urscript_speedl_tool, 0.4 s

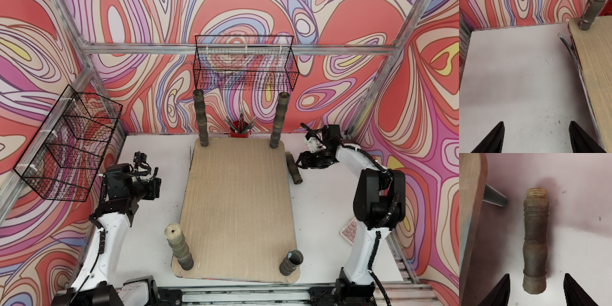R 315 806 596, -33 87 37, 94 27 19, 56. L -273 704 448, 6 63 77, 100 0 -8, 65. Camera 894, 0 78 63, 100 -1 0

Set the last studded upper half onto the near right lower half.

speedl(in_tool([0.013, 0.002, 0.028, -0.03, 0.02, 0.02]), a=5) # right
rq_move(98) # right
speedl(in_tool([0.000, 0.000, 0.000, 0.00, 0.00, 0.00]), a=5) # left
rq_move(69) # left
